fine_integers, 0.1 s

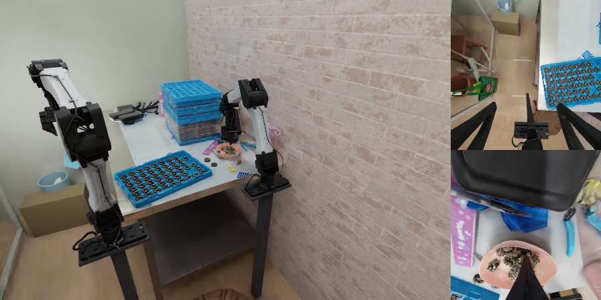R 380 -344 44, -2 0 -100, -46 -89 1, 0. L 275 355 313, 47 0 -88, 2 -100 1, 95. Camera -662 256 652, 77 -42 -48, -48 -88 0
38050,-34436,4390,30508,-7363,-314,0,27536,35519,31269,30428,393,7584,9460

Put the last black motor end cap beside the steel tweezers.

38166,-34469,2858,30587,-7098,-164,0,27524,35517,31281,30424,399,7587,9460
